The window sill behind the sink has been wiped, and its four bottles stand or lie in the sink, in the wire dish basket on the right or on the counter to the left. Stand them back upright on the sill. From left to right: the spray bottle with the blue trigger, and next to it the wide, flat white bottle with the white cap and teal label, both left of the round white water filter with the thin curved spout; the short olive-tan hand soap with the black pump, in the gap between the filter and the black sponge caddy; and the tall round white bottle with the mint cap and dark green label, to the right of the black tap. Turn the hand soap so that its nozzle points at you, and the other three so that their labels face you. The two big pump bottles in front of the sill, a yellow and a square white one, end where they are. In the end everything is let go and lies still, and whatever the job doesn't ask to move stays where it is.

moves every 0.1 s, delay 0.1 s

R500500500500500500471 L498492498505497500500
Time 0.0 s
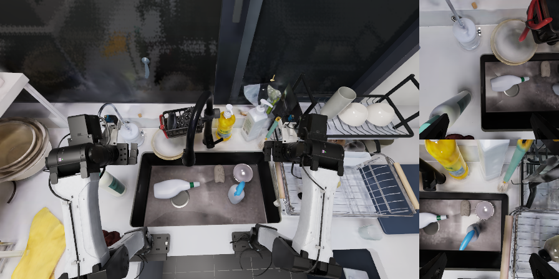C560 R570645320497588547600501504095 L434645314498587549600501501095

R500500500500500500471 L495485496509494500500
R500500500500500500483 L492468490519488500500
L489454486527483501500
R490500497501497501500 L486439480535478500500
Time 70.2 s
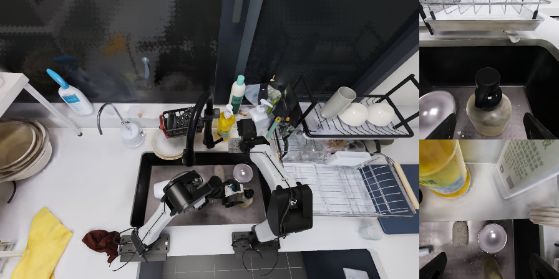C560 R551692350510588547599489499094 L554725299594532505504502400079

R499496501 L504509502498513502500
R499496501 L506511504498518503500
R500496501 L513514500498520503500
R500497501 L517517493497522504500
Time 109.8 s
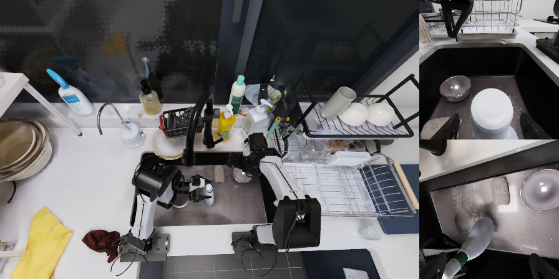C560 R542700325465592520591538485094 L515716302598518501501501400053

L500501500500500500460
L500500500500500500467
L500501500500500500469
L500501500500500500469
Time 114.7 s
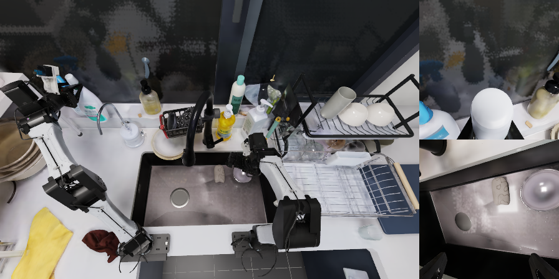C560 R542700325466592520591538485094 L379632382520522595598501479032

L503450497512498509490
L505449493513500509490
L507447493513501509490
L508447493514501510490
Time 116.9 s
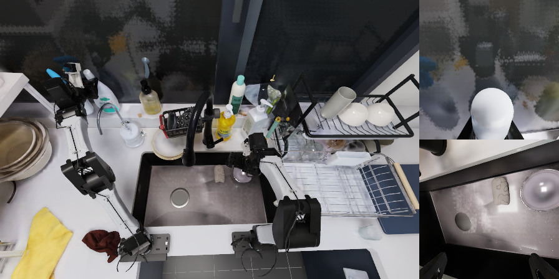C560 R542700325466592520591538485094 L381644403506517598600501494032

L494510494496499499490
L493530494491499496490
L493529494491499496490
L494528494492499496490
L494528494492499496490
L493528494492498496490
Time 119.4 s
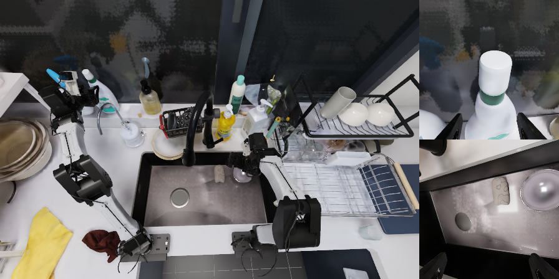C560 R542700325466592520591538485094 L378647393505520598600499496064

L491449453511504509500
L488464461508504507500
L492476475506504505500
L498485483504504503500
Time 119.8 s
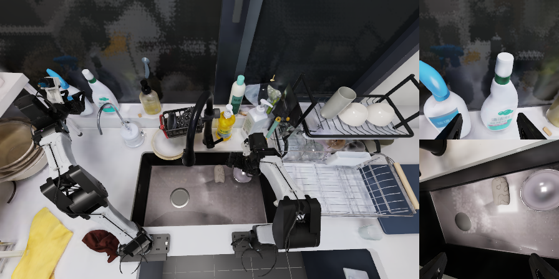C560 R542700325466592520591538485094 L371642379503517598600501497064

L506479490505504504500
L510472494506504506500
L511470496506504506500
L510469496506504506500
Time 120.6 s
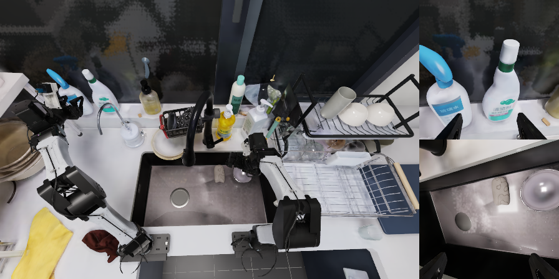C560 R542700325466592520591538485094 L370645376505520598600498495064

L509467496507503507500
L508467496507503507500
L508467496507503506500
L508468496507502506500
L508467496507502506500
L508468496507502506500
L508467496507502506500
L508468496507502506500
L508468496507502506500
L508468496507502506500
L508468496507502506500
L508468496507502506500
L508469497507502506500
L506474498506502505500
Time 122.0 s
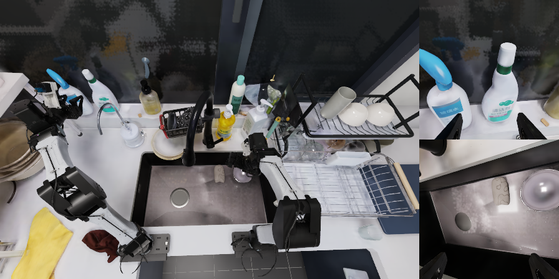C560 R542700325466592520591538485094 L371643376505518598600500495064

L504483499504502504500
L501492501502501502500
L501494502
L500495502
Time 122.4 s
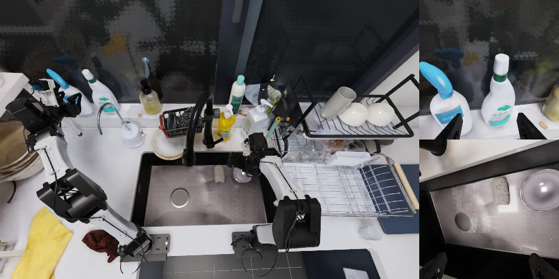C560 R542700325466592520591538485094 L372639375506515599600502494064

L500495502
L500494502
L500494501
L500494502
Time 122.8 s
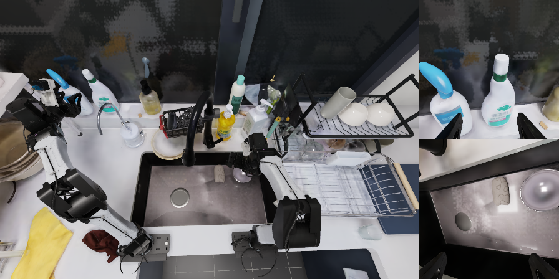C560 R542700325466592520591538485094 L372639375506515599600502494064

L500494502
L500494502
L500494501
L500494502
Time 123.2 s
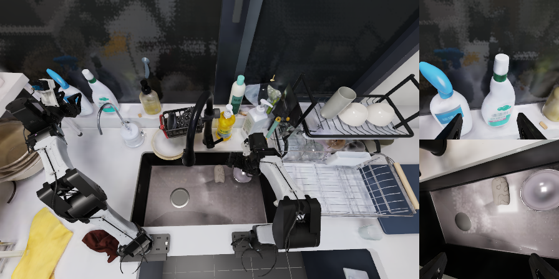C560 R542700325466592520591538485094 L372639375506515599600502494064

L500494502
L500495502
L500495501
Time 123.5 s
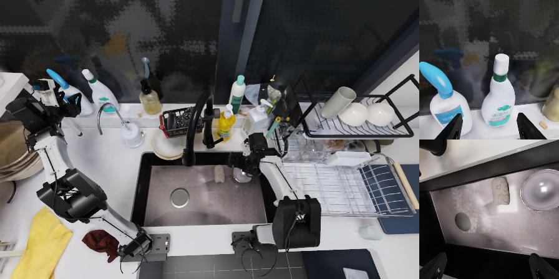C560 R542700325466592520591538485094 L372639375506515599600502494064

done
